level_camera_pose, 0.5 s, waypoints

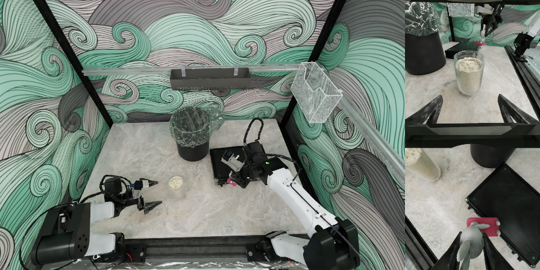R 124 717 380, -40 86 32, 62 0 79, 34. L -216 777 336, 93 19 33, 34 -2 -94, 96. Camera 868, -1 76 65, 100 2 0
R531679345460586532562500579034 L446694334593519533534498406096

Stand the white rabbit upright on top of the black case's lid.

R540679366457586528557501582000
